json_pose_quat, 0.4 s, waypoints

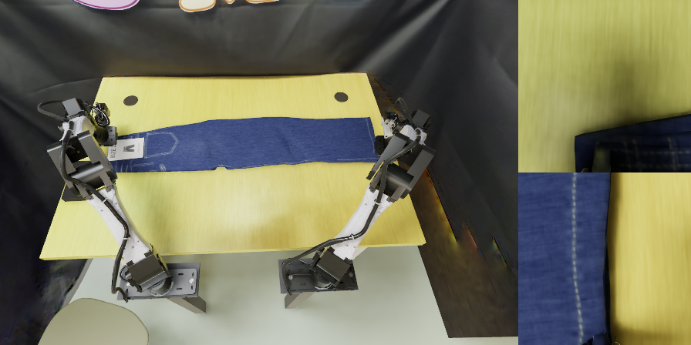R 451 -520 25, 50 0 -87, -2 -100 -2, 10. L 512 480 29, 49 4 -87, 3 -100 -3, 10. Camera -156 -31 877, 51 -3 -86, -4 -100 2
{"right": {"position": [0.451, -0.520, 0.025], "rotation": [0.005, -0.966, 0.013, -0.259], "gripper": 0.010}, "left": {"position": [0.512, 0.480, 0.029], "rotation": [0.016, -0.968, -0.011, -0.251], "gripper": 0.010}}

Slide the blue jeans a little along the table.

{"right": {"position": [0.429, -0.524, 0.028], "rotation": [0.000, -0.968, 0.016, -0.251], "gripper": 0.000}, "left": {"position": [0.495, 0.473, 0.032], "rotation": [-0.004, -0.968, -0.020, -0.250], "gripper": 0.000}}
